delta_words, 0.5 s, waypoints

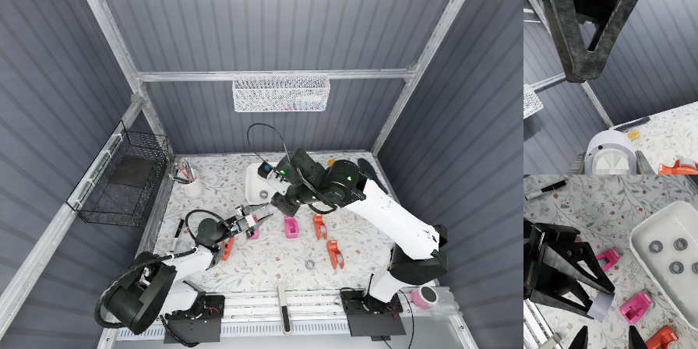R 37 535 343, -46 81 37, 57 -6 82, 30. L 8 608 348, 91 -26 32, 41 52 -75, 35. Camera 886, -1 77 63, 100 1 0

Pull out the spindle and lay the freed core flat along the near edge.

R right 20 up 22 away 13 tipaway 7 ccw 26 tipleft 5 open 1 L down 1 tipaway 0 close 35
